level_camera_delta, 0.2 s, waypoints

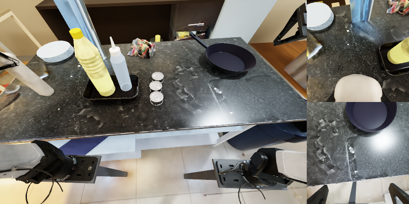R 367 154 290, 0 88 47, 100 1 -2, 95. L -463 217 302, 11 72 69, 99 0 -15, 47. Camera 459, -1 83 56, 100 1 0

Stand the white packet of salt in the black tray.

R500500500500500500501 L522501501499499500455
